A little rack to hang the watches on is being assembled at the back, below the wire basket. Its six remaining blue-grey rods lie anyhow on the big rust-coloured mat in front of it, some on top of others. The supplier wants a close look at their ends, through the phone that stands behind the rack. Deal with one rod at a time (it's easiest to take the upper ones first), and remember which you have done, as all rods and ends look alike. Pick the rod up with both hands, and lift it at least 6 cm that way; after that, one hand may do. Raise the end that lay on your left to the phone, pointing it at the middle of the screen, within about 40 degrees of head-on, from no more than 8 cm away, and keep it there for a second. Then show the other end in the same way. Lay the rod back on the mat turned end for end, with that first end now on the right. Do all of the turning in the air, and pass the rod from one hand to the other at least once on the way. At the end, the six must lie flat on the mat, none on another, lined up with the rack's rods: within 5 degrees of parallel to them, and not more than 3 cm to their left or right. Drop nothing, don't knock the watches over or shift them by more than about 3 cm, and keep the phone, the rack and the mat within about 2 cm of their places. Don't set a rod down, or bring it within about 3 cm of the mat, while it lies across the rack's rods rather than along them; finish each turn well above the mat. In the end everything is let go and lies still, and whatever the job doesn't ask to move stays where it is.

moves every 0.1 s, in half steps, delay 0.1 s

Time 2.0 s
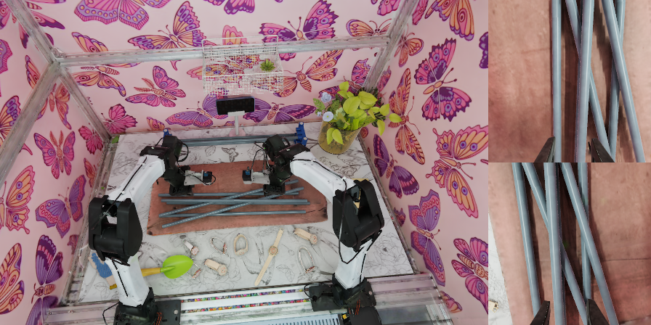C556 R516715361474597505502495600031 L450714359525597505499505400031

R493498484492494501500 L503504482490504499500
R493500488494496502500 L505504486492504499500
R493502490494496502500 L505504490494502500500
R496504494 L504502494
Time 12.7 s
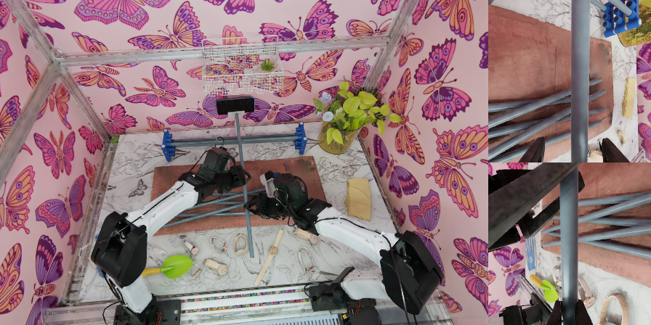C556 R497701339422558525562577514012 L498697368558570542577436499050

L502494502
hold
hold
hold
L498502500498500500460
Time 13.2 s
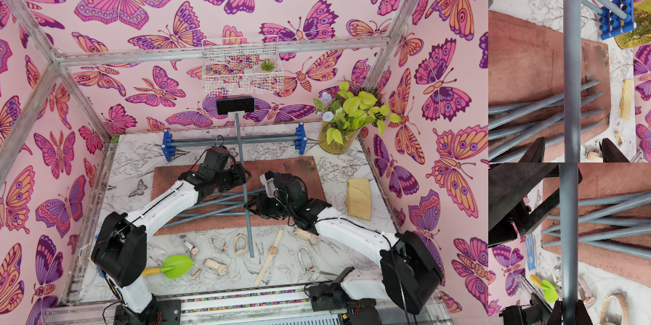C556 R497701339422558525562577514012 L499696369558569543577436499050

L500502498498500500460
L500502500498500500469
L498500500500500500488
L498500500500500500489
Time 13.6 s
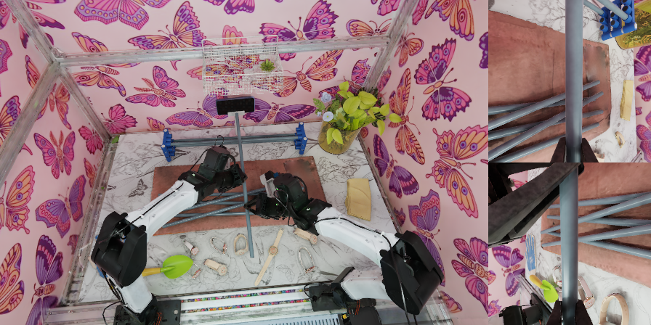C556 R497701339422558525562577514012 L499696369558569543577436499012

L500500500500500500489
R506496498500500500519
R510492497500500500519
R523482491504506502516 L502496502504506502490
R533478488508512502500 L504490504510514507490
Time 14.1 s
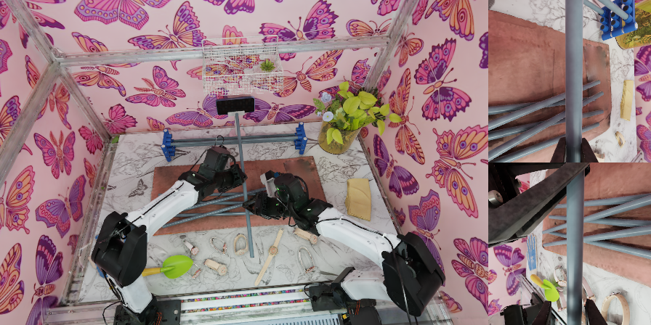C556 R498698339421556526561578516030 L499696369558569543577436499012

R545480483512510499500 L508482504519532515490
R547482483516506493500 L512476503526550526490
R547488481521496485500 L516474499534570536490
R549496479523490477500 L518476495539582543490
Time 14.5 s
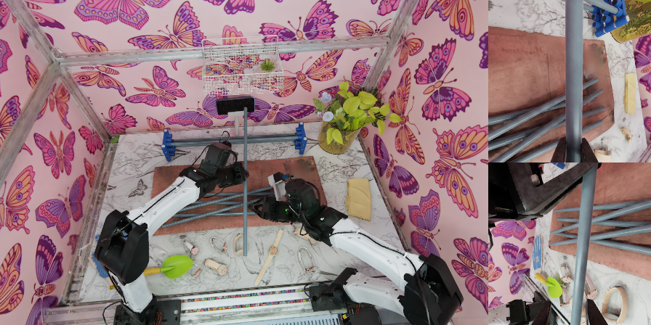C556 R503692334420552532559577524030 L502692370559570541580444479012

R550502475526482470500 L520484493547592547490
R550504475528476466500 L521492489553598551490
R546504475530472462500 L527498492559600552490
R542496475530468462500 L530502494565602552490
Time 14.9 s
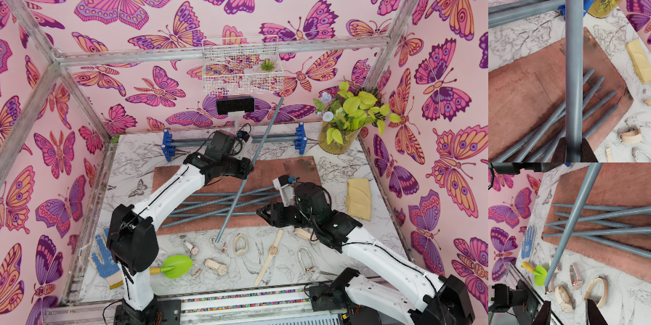C556 R510691329424557531565563542030 L507688371559573534571473435012

R536486474532462462500 L538504496569604548490
R536484476532460462500 L548506497573606549490
R536488476530458462500 L556508500575606545490
R534494476529458460500 L558510504577606543490
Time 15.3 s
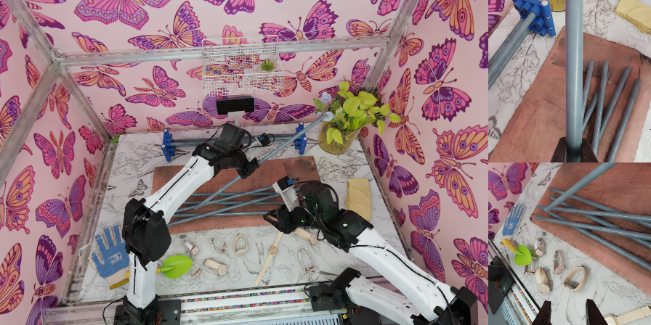C556 R514688326428563529564545562030 L512689372558575532540508409012

R533496480526458462500 L556514504580606539490
R533496484524458461500 L556516504580606537490
R533502492520460461500 L556522502578606529490
R530506498516460461500 L560524502575606521490
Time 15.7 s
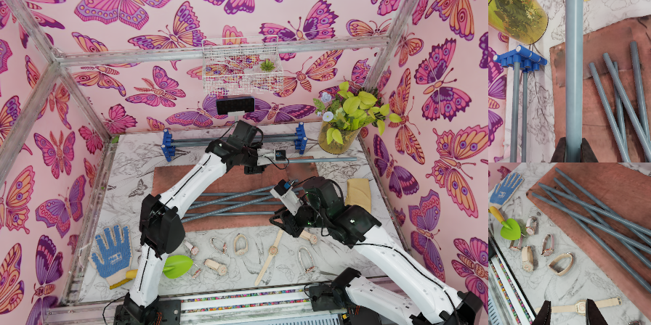C556 R518685323434571525553521582030 L521692375560574532483551416012

R530510502512464465500 L556530496569604512490
R530510504510468467500 L555528493564600506490
R526508504506474472500 L547522489554586499490
R522506503503480478500 L539512490544574495490
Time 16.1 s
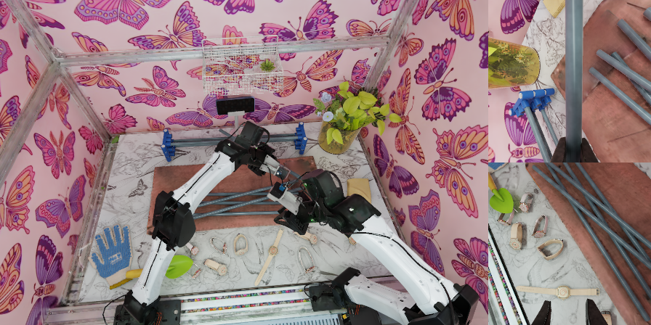C556 R521685324441579520540507591030 L527699377568569525447569451012

R518508503501488484500 L523502487528552494490
R516508501499496488500 L515494489516534493490
R512506503497500492500 L505496486506520494490
R510502505494502494500 L503496488500512496490
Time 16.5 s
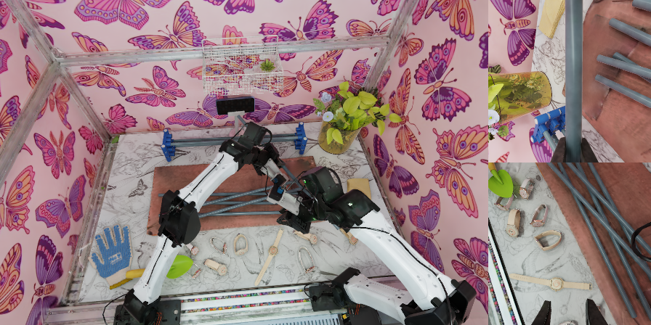C556 R522686324444581518534503594030 L530700376573566520440575471012

R508502504494504496500 L501498490498510496490
R508500506494504496500 L501498490498508496490
R506502504496504496500 L501500492498506498490
R504502502 L498502496
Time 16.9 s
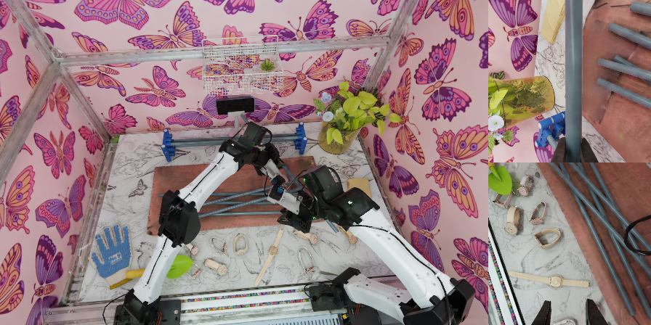C556 R523686325445582517535504594030 L531700375574565517440576473012

L496502498
L496504500
L496504500
L496504500
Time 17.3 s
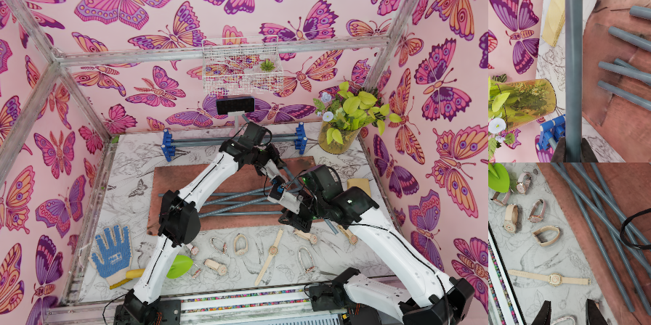C556 R523686325446583517535504594030 L531700375575564516440576474012

L496504500
L496504500
L496504500
L498502500
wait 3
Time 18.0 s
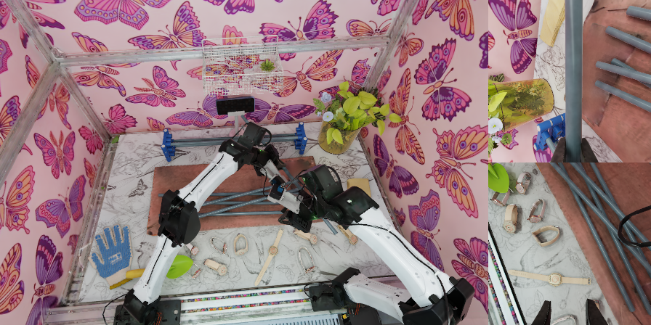C556 R523686325446583517536504593030 L530700375574565516440575473012

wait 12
R500500504 L488502501494486506490
R500504506500496500500 L474508502485472511490
R499508512500494498500 L446518503473448522490
R497512514502490496500 L424518501464428528490
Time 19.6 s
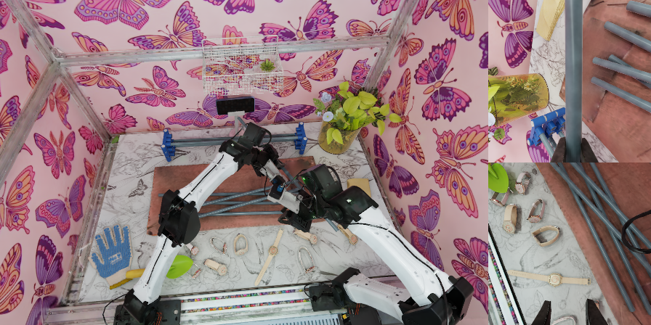C556 R523687326447583517536504593030 L528704376569570519439570462012

R495514518502486496500 L402516502458412531490
R495516518504482496500 L387516505456402531490
R497518522504480496500 L377538512452402527490
R495518522504478496500 L369564518448404523490
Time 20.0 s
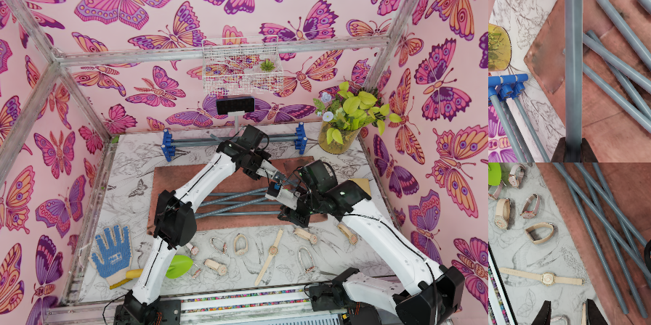C556 R523690329449585515532503595030 L518707376549583527451552430012

R493518522504476496500 L362586527445412515490
R493518522504476498500 L368600534445422509490
R493520522504476498500 L390618529448436503490
R493520522504476498500 L411634520450450499490
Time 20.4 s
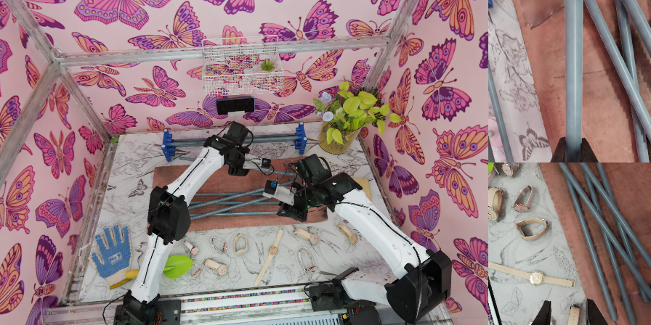C556 R523694334452587512523500597030 L496716384531592524489528405012

R493522522504474496500 L454616503464470496490
R493522522504474496500 L487586491478486495490
R493524522504474496500 L505554488488496493490
R495524522502474498500 L517540489494502494490
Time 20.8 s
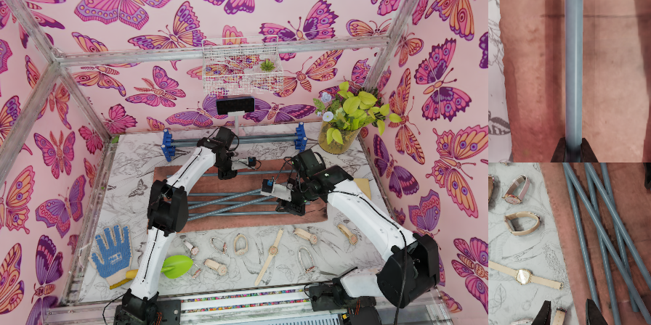C556 R522698339454588509513497599030 L488730386528595515503515401012

R495524522502474498500 L515530491494502496490
R495524522502476498500 L513530489494502498490
R495526520502474496500 L511528487494504498490
R495526520500474496500 L511528487494504498490
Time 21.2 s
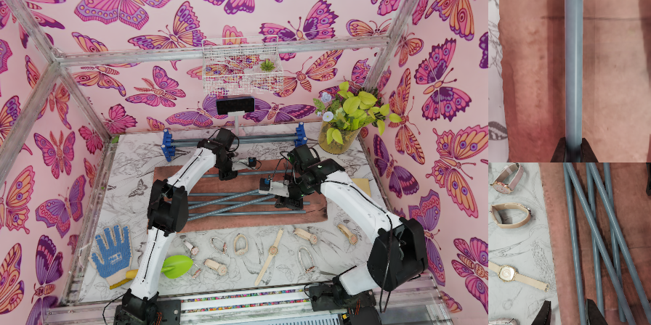C556 R522702344456590506504495600030 L489730386529594516504516401012

R495528522500476496500 L511528485492504498514
R497530520500476496500 L509528483492504499514
R499530520500476496500 L507516484492504499512
R499530522500476494500 L505502486494504502500
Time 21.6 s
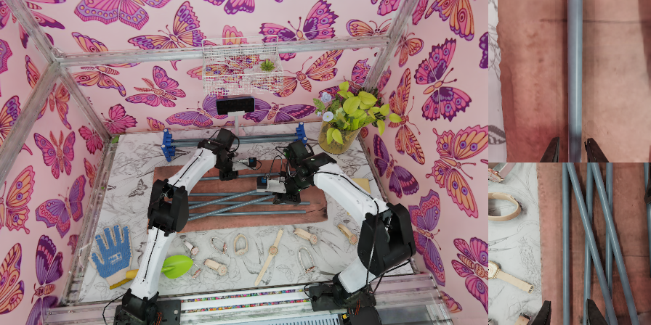C556 R521706350458591503493493600030 L490732386530594515504515401025

R496530524498478494500 L503460488
R497534522499478492500 L501420492
R499536522497480490500 L469412478496498500505
R499538522497480490500 L437428456488492501505
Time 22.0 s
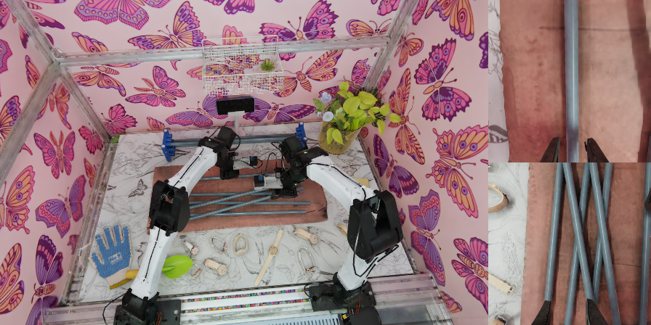C556 R519710356460591501484491598030 L491724386532594516503515401027

R496538524495482488500 L393460419478486505500
R495540524493484486500 L369456416484482503500
R488542525491486483500 L359452413492478501500
R484544525489488483500 L369452418502478498500
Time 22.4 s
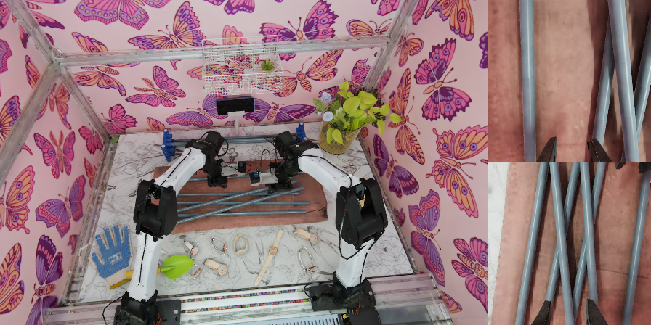C556 R517715365463593501478490597030 L473725369526597501511498401029

R479544519487490481500 L389464421508482499500
R473544512487490481500 L403478422510484501500
R476538502487492481500 L426482439510488501500
R482532495487494483500 L441484454512490503500
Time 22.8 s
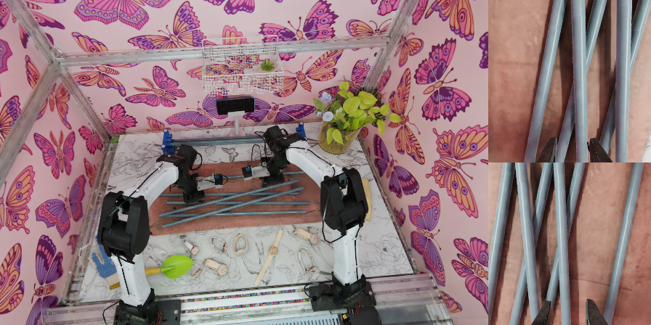C556 R511719374468595501474491596030 L456724353525597501522495403029

R497526482485496485500 L465480484512496501500
R506520474485498489500 L478480499512498503500
R510518469485500491500 L485478509510500503500
R510516471487500491500 L488480507510500503500
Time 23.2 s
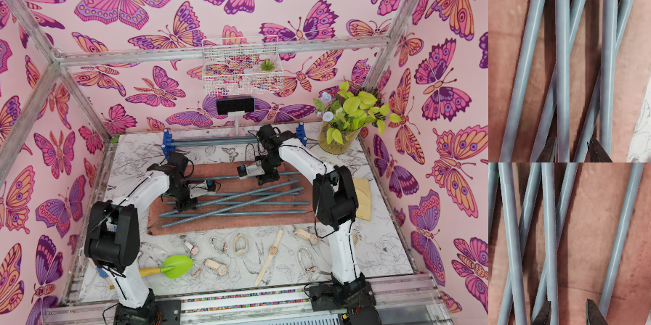C556 R509721375471596500473492596030 L454724351525597504524497403029

R508516472486500493500 L486480503508500502500
R508516472486498493500 L486480501506500502500
R506514474488498493500 L486480501506500502500
R503512480492498496500 L490486499
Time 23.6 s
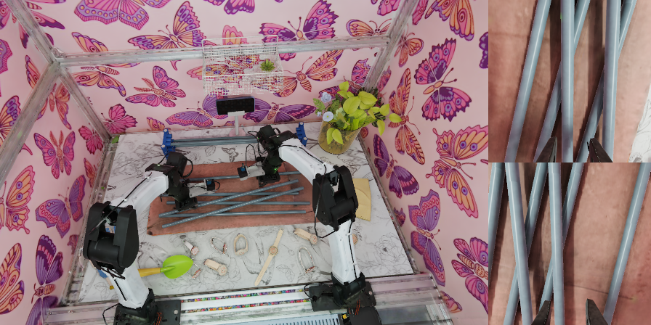C556 R510722373473596496473496596030 L453722352525596507525500403029

R501506488 L494496498
R500504494 L498502496
R502504498 L498504494
R502502498 L500504496
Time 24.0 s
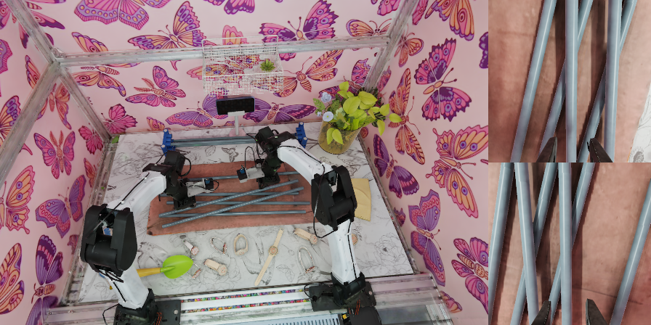C556 R510722372474596495472498596030 L452721352525597508524501403029

R502504498 L500504498
R502502498
hold
hold
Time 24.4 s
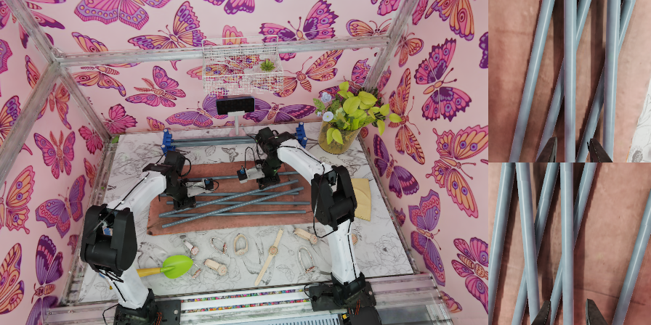C556 R510723371474597494472498596030 L452721351525597507524501403029

hold
R500522500 L500524502
R502544498 L500546506
R500550500 L499554508
R495544510 L501556512
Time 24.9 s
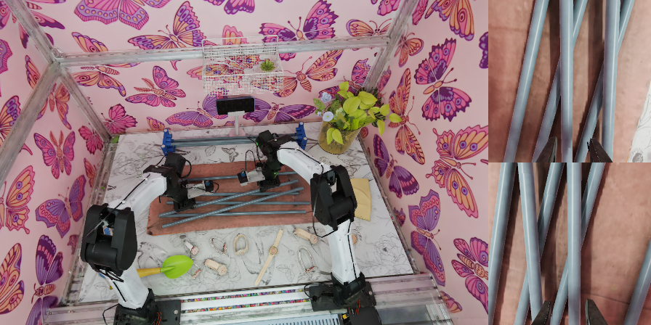C556 R512728368476597491472502596030 L452725350524597506524500403029

R493530518506500504500 L501542514
R493522518506500504500 L503530516
R493514514 L503520516
R495510510 L501516514
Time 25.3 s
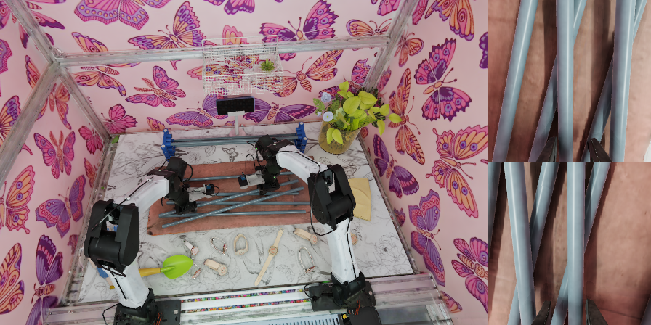C556 R511732370475597493472500596030 L452730351524597506524500403029

R498506508 L501514508
R498506506 L502514506
R498504506 L502514504
R498504506 L502512506
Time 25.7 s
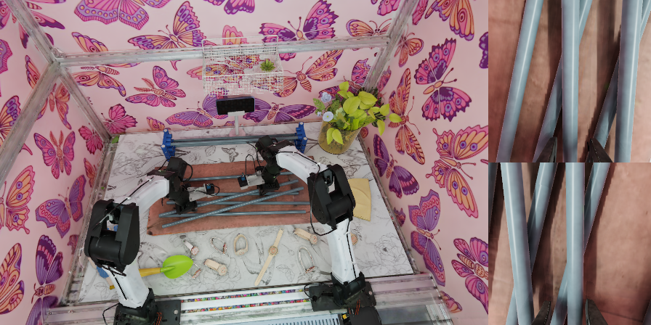C556 R511732370475597493472500596030 L452730352524597507524501403029

R498504506502500500471 L500510504500500500471
R500504504500500500471 L500506502500500500471
R500502502500500500488 L500500502500500500489
R500502500500500500489 L500500502500500500489
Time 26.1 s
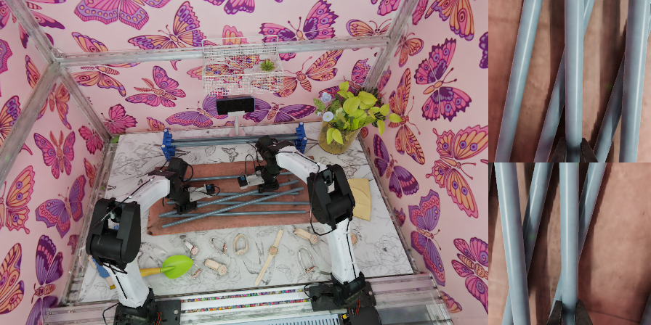C556 R511732370475597494472499596012 L452732352524597507524501403012

R500502500500500500489 L500500502500500500489
R500502502500500500489
R500496500 L500494502
R500488500 L500488502
R500452500 L500452500
R500418502 L500416500
R502384496 L502384496
R505366488 L505366484
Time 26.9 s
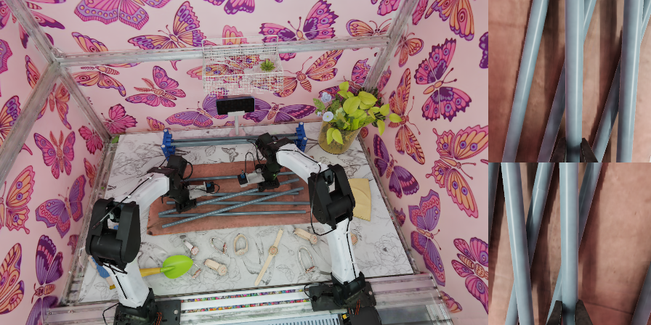C556 R510726372475597494472499596012 L452725353524597506524500403012

R512370473 L510370471
R520376463 L514378465498500498490
R527394456496502498490 L521398459496502498490
R529412454494502498490 L523414459494502496490
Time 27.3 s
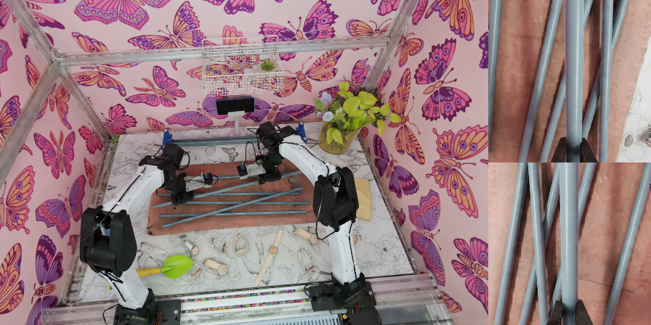C556 R511712369474596493473499596012 L452711351523597506523500403012

R531436452492504496490 L522426461492504496539
R533450450492506496490 L526430466492504494539
R525466449490524497490 L536426472493490488528
R515474451488542503490 L546428473491476479500
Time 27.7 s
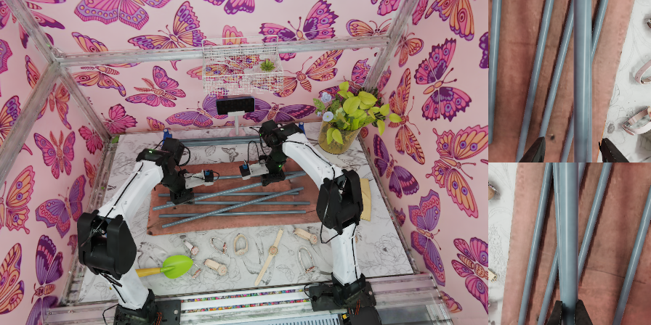C556 R514709363476596487475507597012 L454703349525597503523497403049

R499474456485564511490 L556434477490458471500
R482470467485578521490 L563432486490446467500
R466462470482590533490 L572434497490434461500
R456456473481596541490 L578438507491426459500
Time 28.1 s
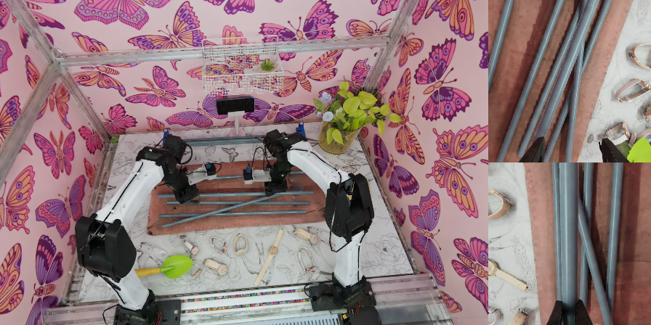C556 R516712354471594484507519598012 L461697348534594503543488410049

R447450475481600547490 L581448515487420455500
R439444480481600551490 L583454521485416453500
R435438486481600555490 L584458527485414451500
R429434487478598557490 L586456533487414451500
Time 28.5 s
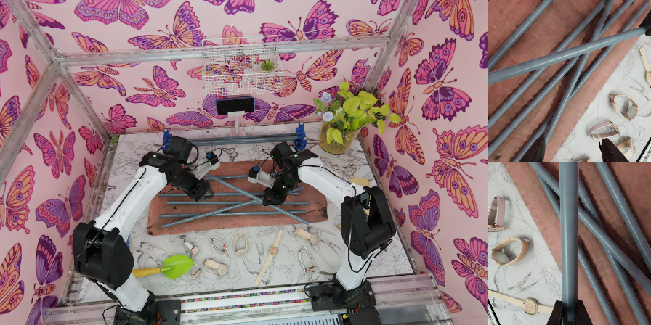C556 R512713346452587490549536579012 L472695351546588512570472434049

R427430487478594559490 L588454540489416451500
R428426493480590561490 L585452547491416449500
R432422498482586559490 L581456551493418451500
R436418504484582559490 L577460553493420453500
